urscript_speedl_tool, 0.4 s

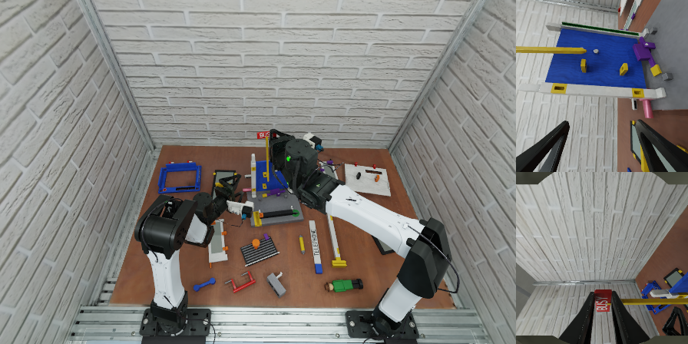R 51 524 552, -29 9 95, 6 100 -8, 21. L -64 771 545, 60 6 80, 5 99 -11, 88. Camera 897, 1 78 62, 100 -1 0

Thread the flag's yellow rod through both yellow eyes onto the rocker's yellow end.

speedl(in_tool([0.002, 0.008, 0.008, -0.02, 0.01, 0.00]), a=5) # right
rq_move(227) # right
speedl(in_tool([0.000, 0.000, 0.000, 0.00, 0.00, 0.00]), a=5) # left
rq_move(2) # left
